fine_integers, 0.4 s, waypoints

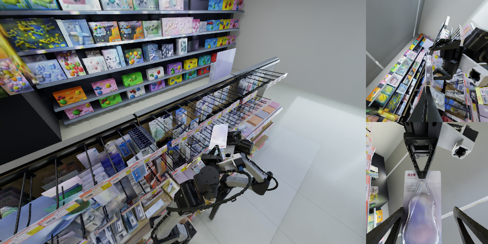R 65 -101 633, 4 73 68, -79 -40 47, 92. L 44 -25 634, 49 -87 10, -38 -31 -87, 2. Camera -133 322 1082, 58 -51 -64, -66 -75 0
6514,-10054,63299,-3957,9206,20662,9182,4395,-2503,63369,-10216,18349,-23235,196

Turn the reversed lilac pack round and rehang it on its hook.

7412,-9856,63026,-3629,9487,20644,9272,4659,-2230,63850,-10455,18041,-23460,0
